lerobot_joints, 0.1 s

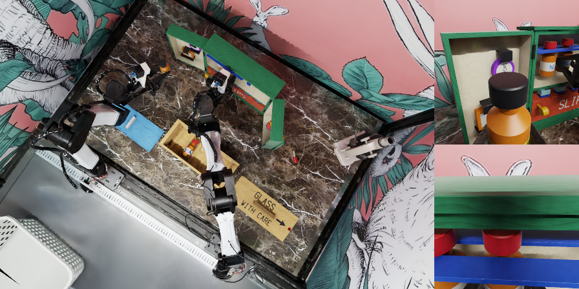R joints 43 142 103 40 42 0, 560 52 181, 100 -1 3, -1 -100 -2, 31. L joints 5 103 31 77 28 -1, 439 257 172, 91 -41 5, -41 -91 1, 31. Camera 203 -116 1229, 10 7 -99, 53 -85 0
{"right_j1.pos": 42.9, "right_j2.pos": 141.7, "right_j3.pos": 103.3, "right_j4.pos": 40.5, "right_j5.pos": 42.3, "right_j6.pos": 0.1, "right_grip.pos": 34, "left_j1.pos": 4.8, "left_j2.pos": 103.5, "left_j3.pos": 30.7, "left_j4.pos": 76.5, "left_j5.pos": 28.1, "left_j6.pos": -1.1, "left_grip.pos": 34}

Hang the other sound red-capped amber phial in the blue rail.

{"right_j1.pos": 43.2, "right_j2.pos": 142.5, "right_j3.pos": 103.5, "right_j4.pos": 40.7, "right_j5.pos": 41.8, "right_j6.pos": -0.2, "right_grip.pos": 23, "left_j1.pos": 4.8, "left_j2.pos": 103.5, "left_j3.pos": 30.7, "left_j4.pos": 76.5, "left_j5.pos": 28.1, "left_j6.pos": -1.1, "left_grip.pos": 23}
